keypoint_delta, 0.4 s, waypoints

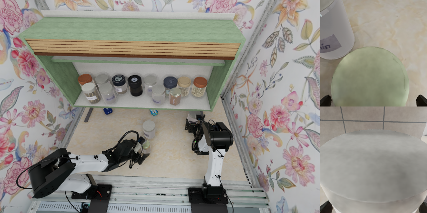R 238 840 561, -3 19 98, 100 0 3, 94. L -104 842 348, 59 62 52, 66 0 -76, 94. Camera 891, 0 78 63, 100 0 0

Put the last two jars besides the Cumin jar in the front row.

R498502517498499501507499499 L511500511509490501503491507
